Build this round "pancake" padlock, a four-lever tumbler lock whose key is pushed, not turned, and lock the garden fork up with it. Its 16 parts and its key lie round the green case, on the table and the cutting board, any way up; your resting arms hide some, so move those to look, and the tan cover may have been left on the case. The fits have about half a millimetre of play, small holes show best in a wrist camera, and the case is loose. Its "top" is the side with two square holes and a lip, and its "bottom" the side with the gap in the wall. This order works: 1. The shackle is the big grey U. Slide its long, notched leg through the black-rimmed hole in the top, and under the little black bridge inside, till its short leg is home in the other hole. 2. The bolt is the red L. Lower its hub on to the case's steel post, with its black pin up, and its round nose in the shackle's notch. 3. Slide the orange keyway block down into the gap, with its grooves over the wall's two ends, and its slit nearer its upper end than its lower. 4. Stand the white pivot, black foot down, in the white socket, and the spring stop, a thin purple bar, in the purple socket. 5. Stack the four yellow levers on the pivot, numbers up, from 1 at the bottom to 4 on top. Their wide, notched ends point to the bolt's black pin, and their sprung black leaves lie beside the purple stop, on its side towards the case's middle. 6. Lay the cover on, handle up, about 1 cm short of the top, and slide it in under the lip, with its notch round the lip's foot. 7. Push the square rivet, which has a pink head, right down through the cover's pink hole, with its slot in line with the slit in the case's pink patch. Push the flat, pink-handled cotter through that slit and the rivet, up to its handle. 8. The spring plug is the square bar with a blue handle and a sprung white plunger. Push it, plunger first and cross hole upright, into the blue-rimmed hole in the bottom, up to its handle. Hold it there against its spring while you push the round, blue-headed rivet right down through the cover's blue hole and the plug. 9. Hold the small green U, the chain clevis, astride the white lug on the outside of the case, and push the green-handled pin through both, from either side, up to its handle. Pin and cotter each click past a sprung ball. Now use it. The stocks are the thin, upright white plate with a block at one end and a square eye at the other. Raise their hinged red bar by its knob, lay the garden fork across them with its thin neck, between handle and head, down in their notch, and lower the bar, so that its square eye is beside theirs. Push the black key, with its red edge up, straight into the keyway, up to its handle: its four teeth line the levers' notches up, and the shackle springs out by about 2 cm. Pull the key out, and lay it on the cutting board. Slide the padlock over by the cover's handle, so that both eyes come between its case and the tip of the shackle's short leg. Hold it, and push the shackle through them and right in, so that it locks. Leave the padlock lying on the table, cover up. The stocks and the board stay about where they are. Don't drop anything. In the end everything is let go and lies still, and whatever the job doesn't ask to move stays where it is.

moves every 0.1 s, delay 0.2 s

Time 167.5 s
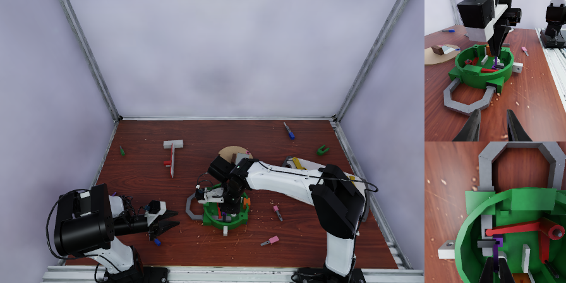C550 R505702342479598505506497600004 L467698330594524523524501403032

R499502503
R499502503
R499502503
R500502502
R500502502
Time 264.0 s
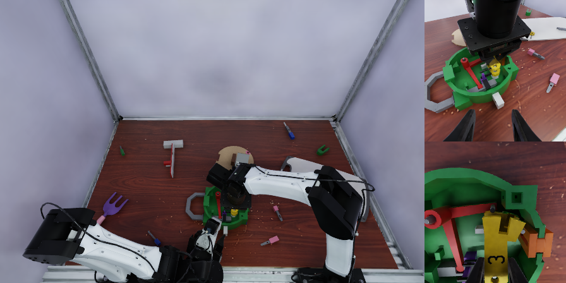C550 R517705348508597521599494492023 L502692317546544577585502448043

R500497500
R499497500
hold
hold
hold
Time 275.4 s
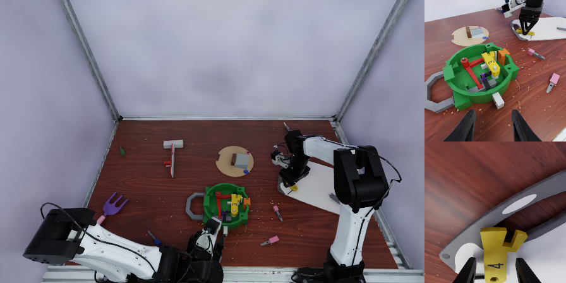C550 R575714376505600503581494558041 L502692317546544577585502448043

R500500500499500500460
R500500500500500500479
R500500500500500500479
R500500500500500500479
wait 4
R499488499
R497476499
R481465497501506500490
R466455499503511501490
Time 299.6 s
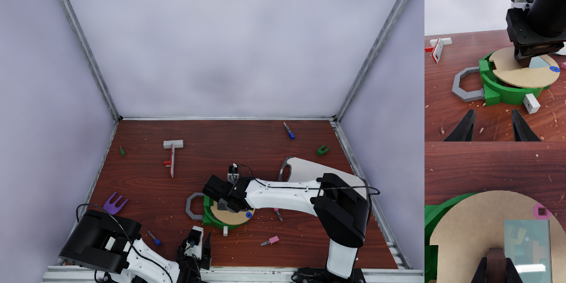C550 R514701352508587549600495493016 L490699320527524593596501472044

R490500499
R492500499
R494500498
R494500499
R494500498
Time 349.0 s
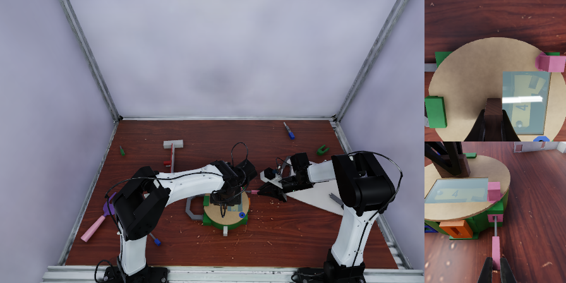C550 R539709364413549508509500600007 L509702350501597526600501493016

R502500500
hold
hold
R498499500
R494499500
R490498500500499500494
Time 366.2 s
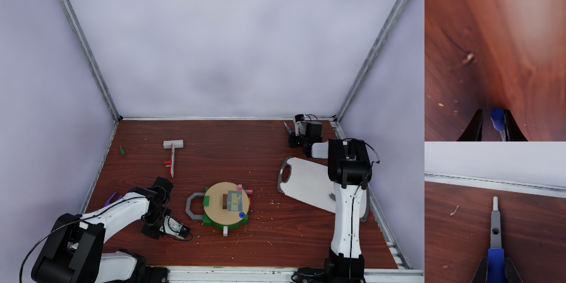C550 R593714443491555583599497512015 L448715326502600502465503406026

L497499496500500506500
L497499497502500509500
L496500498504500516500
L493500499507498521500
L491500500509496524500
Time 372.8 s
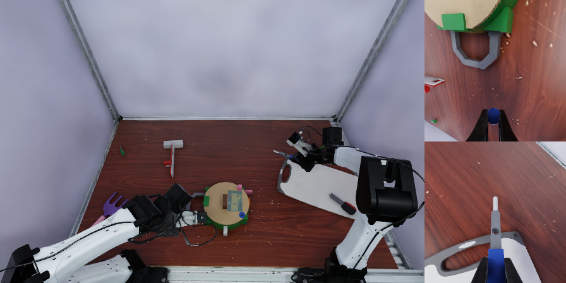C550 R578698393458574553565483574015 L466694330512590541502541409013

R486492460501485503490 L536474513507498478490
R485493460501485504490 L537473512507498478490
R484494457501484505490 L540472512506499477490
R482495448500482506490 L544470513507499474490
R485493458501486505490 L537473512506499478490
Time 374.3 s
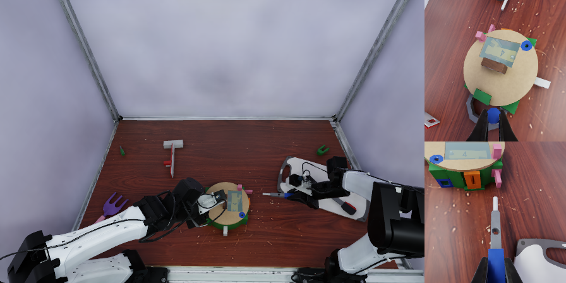C550 R564701351428566523519487597015 L495686336550574545533532411013

R478515460494491517490 L555465505500502470490
R476522468492493515490 L557466503499503468490
R480517477494496512490 L549468502500503472490
R480511487498498509490 L544475500499503474490
R481505494501500507490 L539482498498503476490
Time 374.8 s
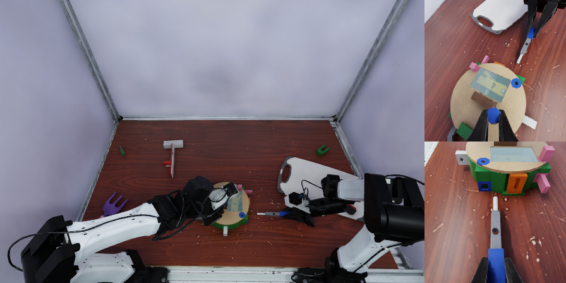C550 R557711338418556509509498600015 L510684337566563542540517410013

R481504495500500506490 L537489496497504478490
R484503495498501506490 L532488496499504481490
R489499495497502506490 L526485497501504483490
R493497494496502505490 L521483498503503485490
R495497491495502504490 L517485498504503487490
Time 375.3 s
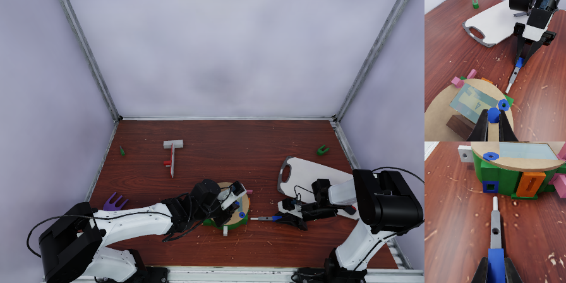C550 R553714339416553510507493599015 L518687337574557537542505409013

R495497490495501504490 L515487497504503489490
R495497489495501504490 L515488497504504490490
R495497487495500504490 L514488497504504490490
R496497489495500503490 L514489497504503491490
R497497493497500502490 L513489497503503491490
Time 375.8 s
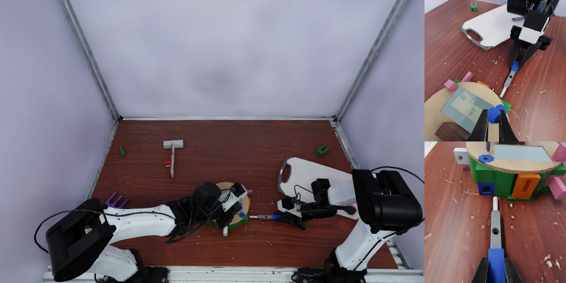C550 R552714339415552511509494599015 L520690337576554537542503409013

R498497496 L511489497503503492490
R499497497 L510489496503503493490
R499497499 L509489496503503494490
R500497500 L508489496503503495490
R500498501 L508489496502503495490
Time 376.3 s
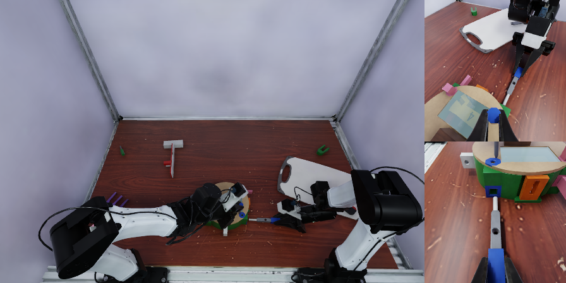C550 R551714337415551509509497600015 L521690337577552537542502409013

L508489496502503495490
L506490498502502495490
L505491500502501496490
L502494501502500497490
L501496501
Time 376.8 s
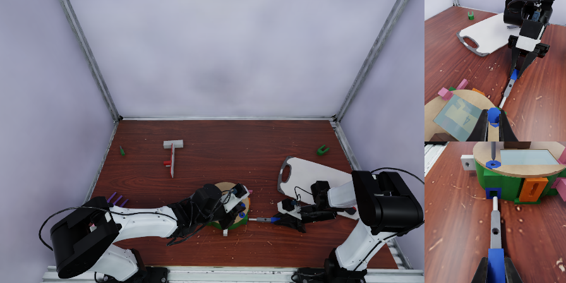C550 R551713337414551509509497600015 L523688336580548536540502408013

L500498500
hold
hold
hold
hold
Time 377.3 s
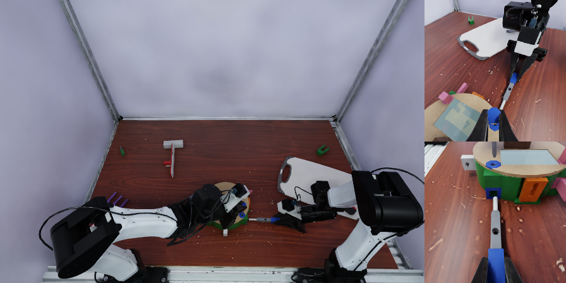C550 R551713337414551509509497600015 L523687336581547536540502408013

L499502501499500502490
L499504501498499504490
L500506501498499504490
L500507501498499504490
L501504502
L501504503
L501503503
L501502503
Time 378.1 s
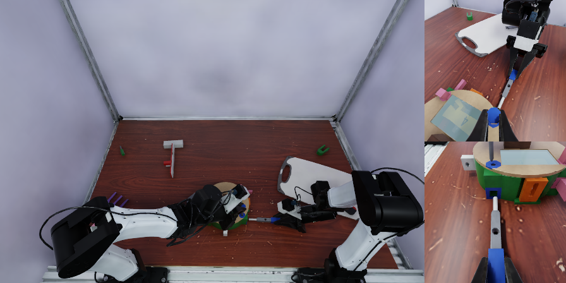C550 R551713337414551509509497600015 L523689335580549535539501408013

L501501503
L501501503
L502501503
L501500502
hold
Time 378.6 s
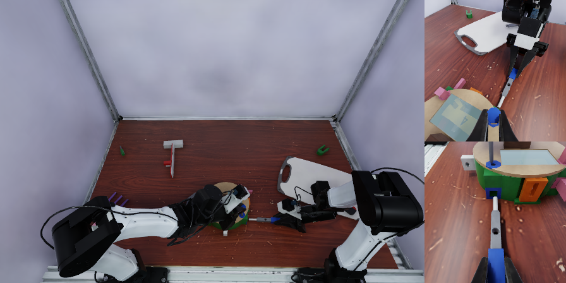C550 R551713337414551509509497600015 L523690335579550535539501408013

hold
hold
hold
L501498500
hold
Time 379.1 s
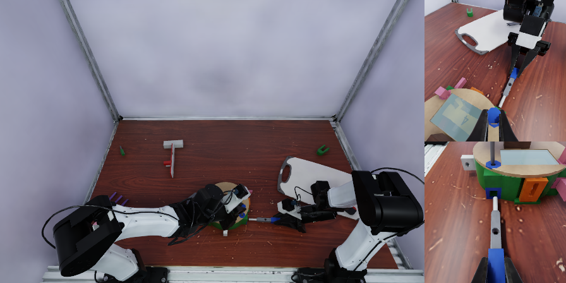C550 R551713337414551509509497600015 L523690335579551535540501408013

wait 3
L500500500
L500502500
L500503501
L499505502
L499506502
L499506502
L499505502
L499504501
L498504501
L498504500
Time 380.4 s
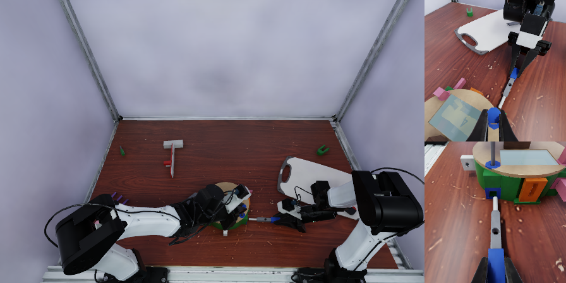C550 R551713337414551509509497600015 L524691336579551535540501408013

L498504500
L498504500
L498504500
L498504500
L498504500
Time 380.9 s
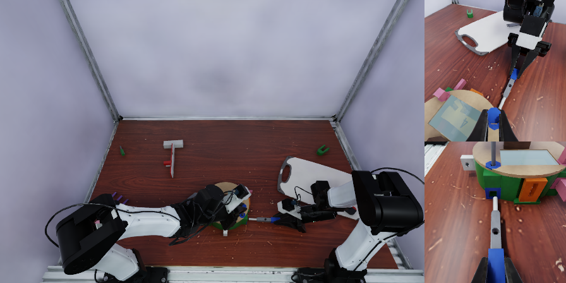C550 R551713337414551509509497600015 L524690336579550535540502408013

L498504500
L498504500
L498504500
L498504500
L499501499
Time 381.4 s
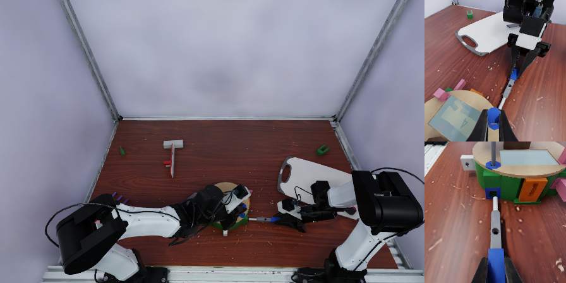C550 R551713337414551509509497600015 L524690336580549535540501408013

L500497499
L500493499
L501489499
L503487499
L503486499
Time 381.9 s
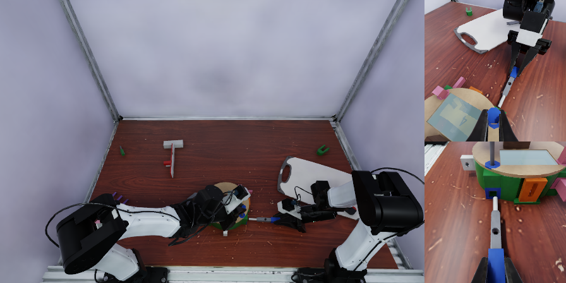C550 R551713337414551509509497600015 L523692335579551534540501408013

L503486499
L502486499
L502486500
L503486499
L503487500
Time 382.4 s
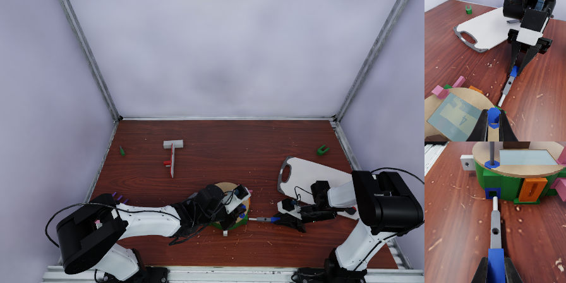C550 R551713337414551509509497600015 L523691335578552534540501408013

L502490501
L503493501
L502496501
L502497501
L502497500
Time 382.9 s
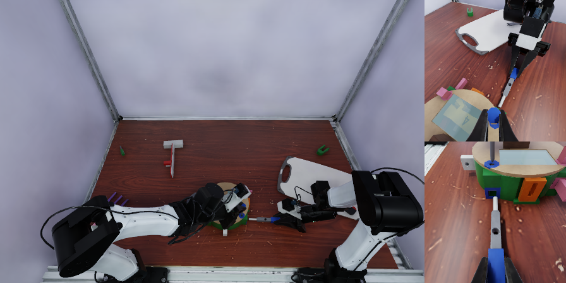C550 R551713337414551509509497600015 L523689336578552535540501408013

L502497500
L502498500
L502498500
L501498500
L501498500
L501498500
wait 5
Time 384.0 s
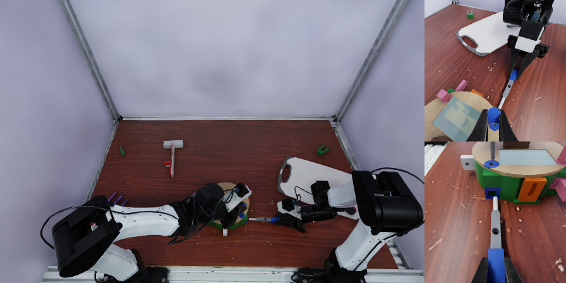C550 R551713337414551509509497600015 L523688336579551535540501408013

L498503500501501500490
L496505499
L496505499501502500490
L495508498
L494509497
L494510496
L494510496
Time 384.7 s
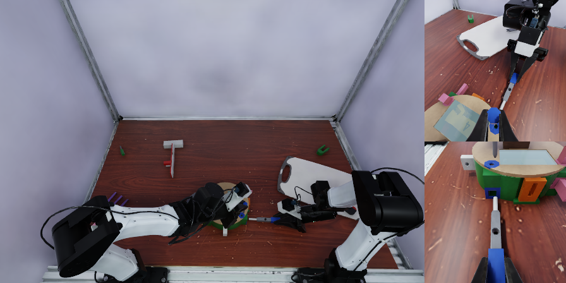C550 R551713337414551509509497600015 L524687336580548536540503408013

L495510497
L496508498
L497504499
L498503500
L499502499
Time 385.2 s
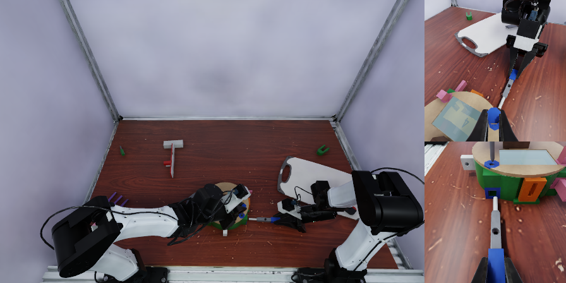C550 R551713337414551509509497600015 L523689335580550535538503408013

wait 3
L500502500
L500503500
L500505500
L500505500
L500507500
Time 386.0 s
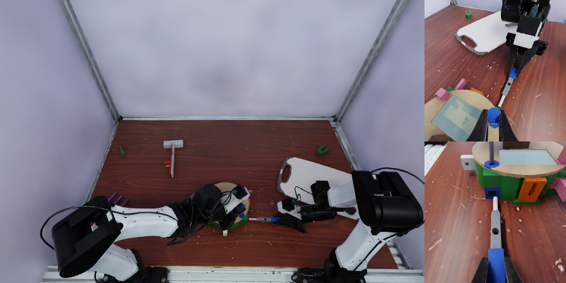C550 R551713337414551509509497600015 L522690335580550534538503408013

L500508501
L501507501
L501507501
L501506501
L501506501
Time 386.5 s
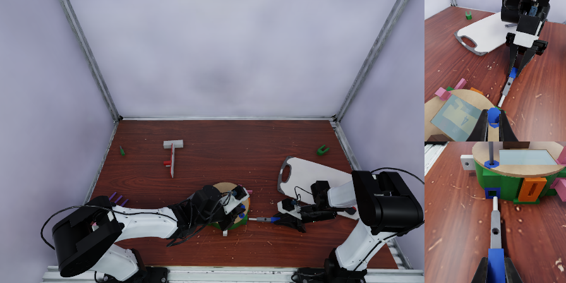C550 R551713337414551509509497600015 L522690335580549534538503408013

L500507501
L500506500
L500503500
hold
hold
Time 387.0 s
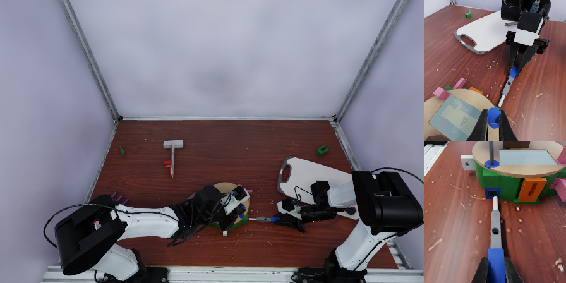C550 R551713337414551509509497600015 L523691335580550534538502408013

hold
L500504501
L500506501
L500508501
L500508500
L500506500
L499503500
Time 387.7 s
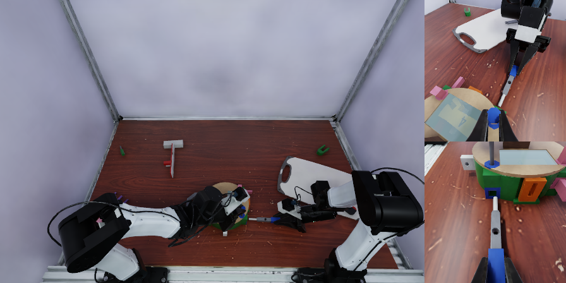C550 R551713337414551509509497600015 L523694335580550534538502407013

hold
hold
hold
L499503500
L499506500
L500508500
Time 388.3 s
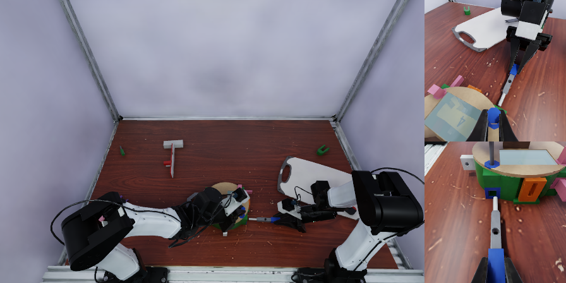C550 R551713337414551509509497600015 L523694335580550534538502408013

L500510501
L500507500
L499504500
hold
hold
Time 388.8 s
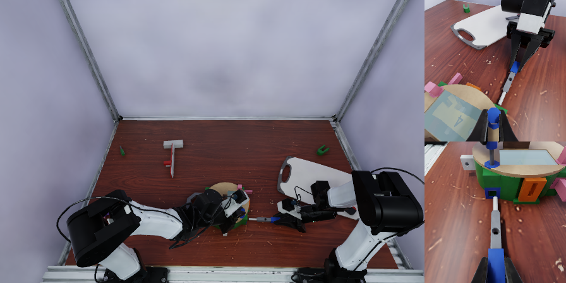C550 R551713337414551509509497600015 L523697335580550534538502408013

hold
R498499497
R496499496501501499490
R494499495
R493499495
R495500498
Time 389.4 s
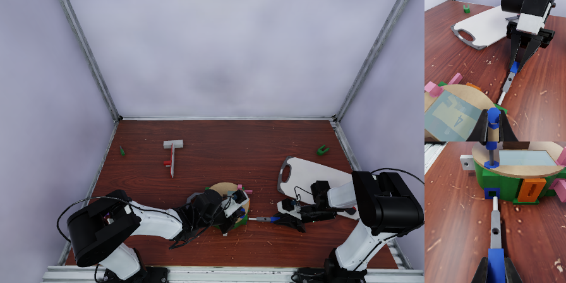C550 R550713336415551510509495599015 L523697335580550534538502408013

R498501499
R499501498
R499501497
R499501496
R499501496
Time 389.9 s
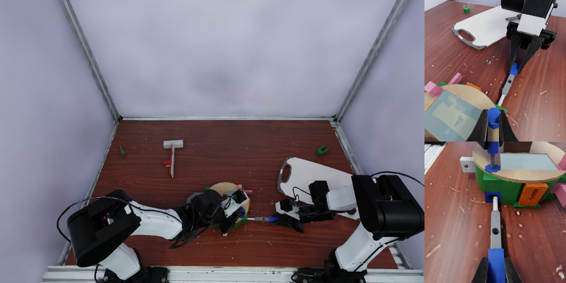C550 R549712337415551511510495599015 L523697335580550534538502408013

R499501496
R500500498
hold
hold
hold
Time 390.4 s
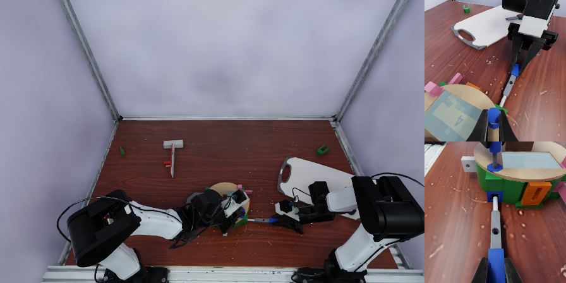C550 R549713336415552511510495599015 L523697335580550534538502408013

hold
R498500500
R496500500
R495500500
R495500501
R495500503
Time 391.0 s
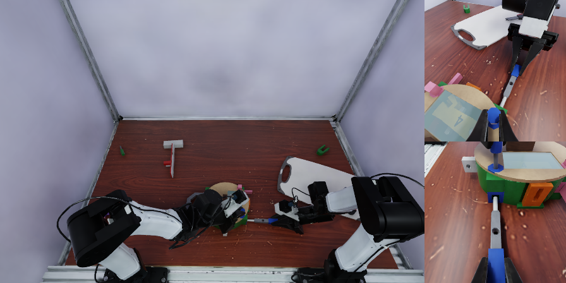C550 R548713335415552510509496599015 L523697335580550534538502408013

R495500503
R495499503
R495499503
R496499503
R498500503
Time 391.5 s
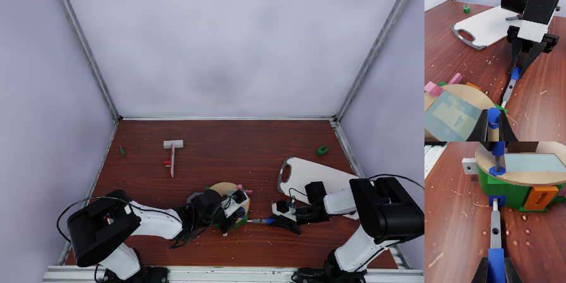C550 R546713335415552510509496600015 L523697335580550534538502408013

R500500503
R500500503
R500500502
R500500502
hold
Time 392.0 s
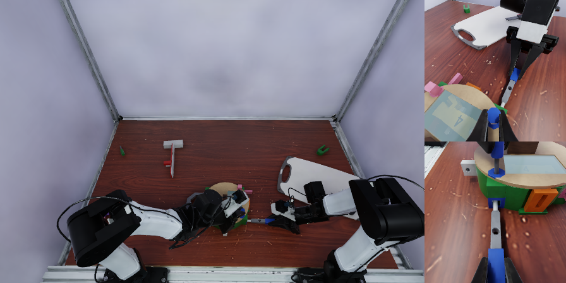C550 R546713336415552510510496599015 L523697335580550534538502408013

hold
hold
hold
hold
R497500500500500501490
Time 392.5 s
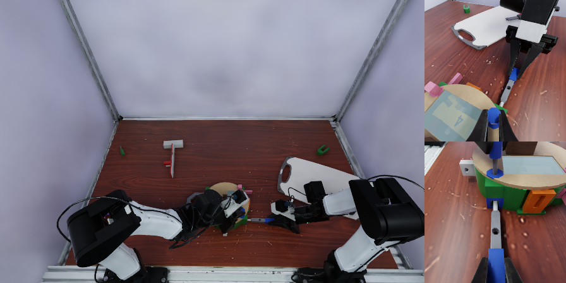C550 R546713336415552511510495599015 L523697335580550534538502408013

R494500500
R493500499
R492500500
R492500502
R494500502
R496499502
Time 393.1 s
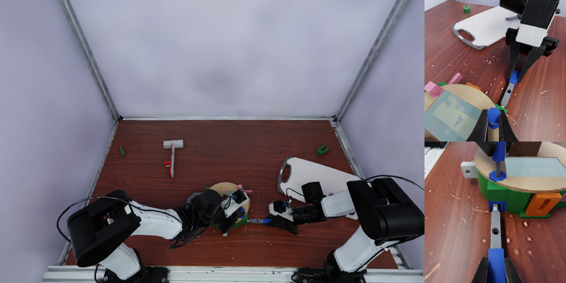C550 R543713335415551510509496599015 L523697335580550534538502408013

R499499502
hold
hold
hold
R499500501
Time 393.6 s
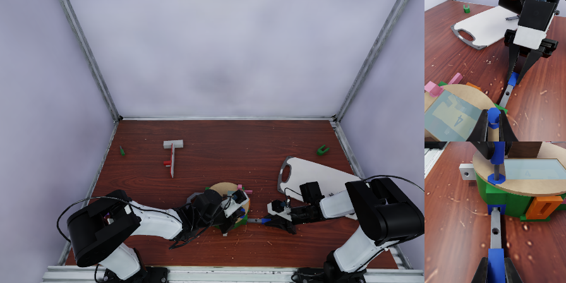C550 R543713336415551510510497599015 L523697335580550534538502408013

R498499502
R499500502
hold
hold
hold
R498500501
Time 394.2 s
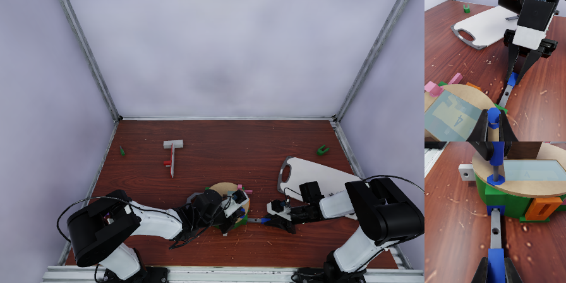C550 R542713336415551510510496599015 L523697335580550534538502408013

R496500501
R495500501
R495500501
R495501500
R495501500
R496500500
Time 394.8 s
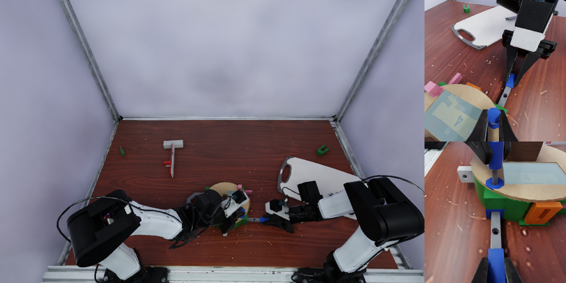C550 R541713336415551510510496599015 L523697335580550534538502408013

hold
hold
hold
hold
R496500501501499501490
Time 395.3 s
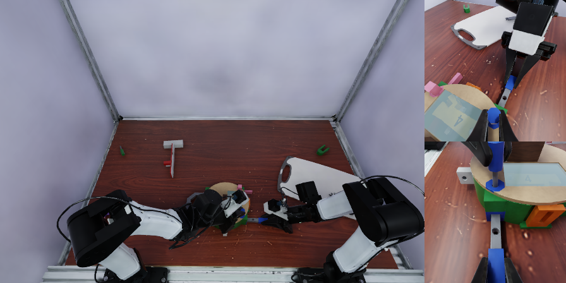C550 R540713336415551510510496599015 L523697335580550534538502408013

R492499501
R490499501
R489498501501500502490
R488498501
R488497502
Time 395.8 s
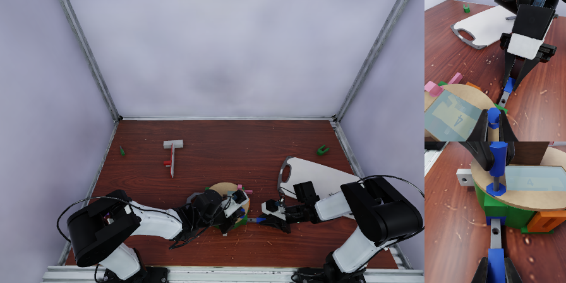C550 R537713336415551510509495599015 L523697335580550534538502408013

R487497502500499502490
R487496502 L501498501
R490497502 L501498501
R491496502 L501498501
R490496503501499503490 L502497501
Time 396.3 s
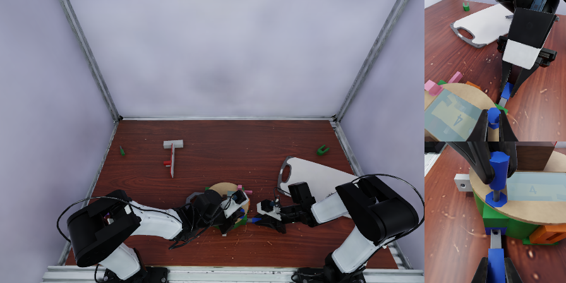C550 R533713336415551510509495599015 L522698335579551534538502407013

R490496503502499503490 L502497501
R489495503502499503490 L502497501
R489495503502499502490 L502497501
R490495503502499502490 L502497501
R492495503502498503490 L502497501
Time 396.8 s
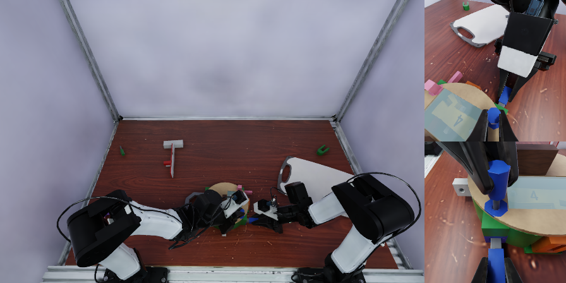C550 R531713337415551510509496599015 L522698335579551534538502407013

R494495503502498503490 L502497501
R495495503502498503490 L502497501
R495495503502498502490 L502497501
R496495502502498502490 L502497501
R496495502502499502490 L501497501
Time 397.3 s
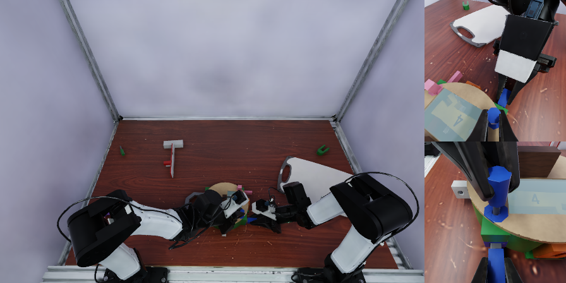C550 R530713337414551510509496599015 L522698335579551534538502407013

R496495503502499502490 L501497501
R496495503502499502490 L501496501
R497495503502499502490 L501497501
R498495502502499502490 L501497501
R498495502502499502490 L501497501
R498495502502499502490 L501497501
R498495502502499502490 L501497501
R498496502 L501497501
R498496502 L501497501
R498496502 L501497501
R498496502 L501497501
R498496502 L501497501
R498496502 L501497501
R498496502 L501498500
R498496501 L501498500
R498497501 L501498500
R499497500 L501498500
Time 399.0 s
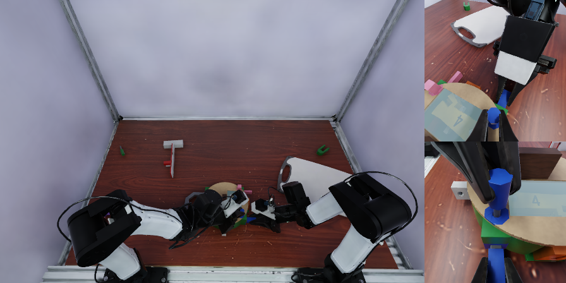C550 R529713337414550510509496599015 L522698335579551534538502408013

R499497500
R499497500
R499497500 L501498499
R499497500 L501499499
R499497500
R499497500
R499497500
R499498500
R499498500
R498497500
R497496500502498502490
R497495500502498503490
R496494500502497503490
R496494500502497503490
R496494500502497503490
R496494500502497503490
R496494499502497503490
R496495499502498503490
R496495499501498503490
R497495499501498503490
R497495499501498503490
R497495499501498503490
R497495499501498503490
R497495499501498503490
R497495499501498503490
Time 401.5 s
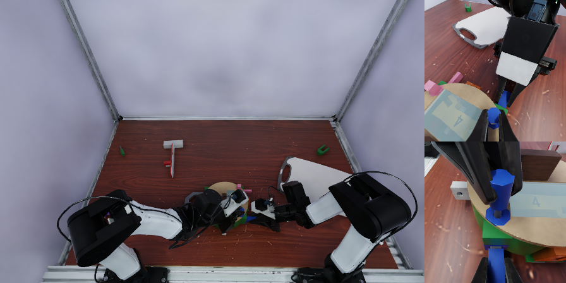C550 R529712338414550510509494599015 L522697336579550535539503408013

R497495499501498503490
R496494499501498503490
R495492499501498503490
R494491499501497503490
R493490500501497503490
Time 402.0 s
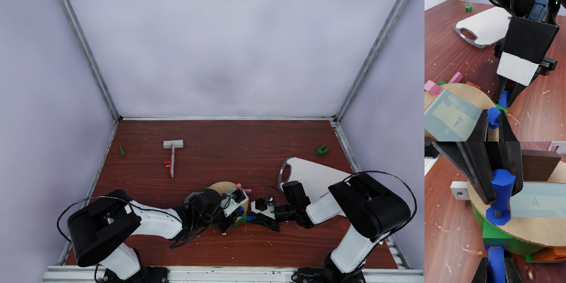C550 R529712338414550511509494599015 L522697336579550535539503408013

R493490500501497503490
R494490500501497503490
R494491499501497503490
R494491499501497503490
R494491499501497503490
R494491499501497503490
R494491499501498503490
R495491499501498503490
R495491499501498503490
R496491499501498503490
